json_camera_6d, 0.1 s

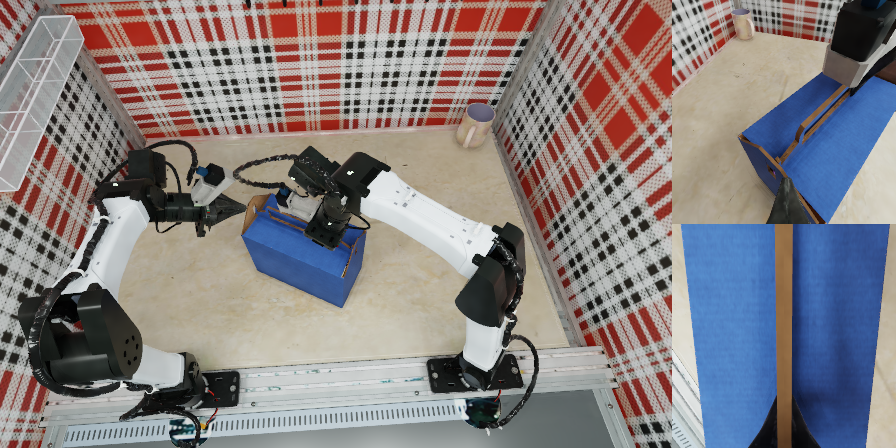R -32 26 765, -26 40 88, 42 -78 47, 5. L -201 -33 760, 84 -1 54, 33 80 -50, 0. Camera 874, 0 -52 -86
{"right": {"position": [-0.032, 0.026, 0.765], "rotation": [-0.872, -0.489, -0.033, 0.418, -0.777, 0.471], "gripper": 0.005}, "left": {"position": [-0.201, -0.033, 0.760], "rotation": [0.427, -0.599, -0.678, 0.326, 0.801, -0.502], "gripper": 0.000}}

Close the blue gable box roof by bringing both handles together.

{"right": {"position": [-0.032, 0.026, 0.765], "rotation": [-0.872, -0.489, -0.033, 0.418, -0.777, 0.471], "gripper": 0.000}, "left": {"position": [-0.189, -0.028, 0.761], "rotation": [0.440, -0.600, -0.668, 0.343, 0.800, -0.492], "gripper": 0.000}}
